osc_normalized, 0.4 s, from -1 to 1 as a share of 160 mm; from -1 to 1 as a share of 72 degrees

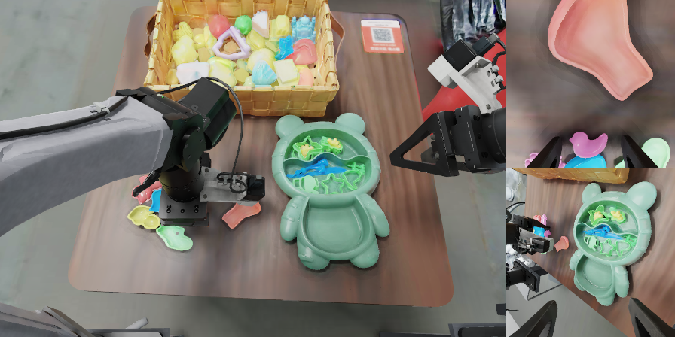R 233 -127 169, 16 59 -80, 25 -80 -54, 71. L 224 178 14, -2 1 -100, -100 1 2, 59. Camera 39 81 573, 41 0 -91, -1 -100 0

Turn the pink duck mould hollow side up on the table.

[0.003, 0.001, 0.003, 0.000, -0.001, 0.001, -0.54, -0.019, 0.014, 0.010, -0.002, 0.000, 0.003, -0.17]
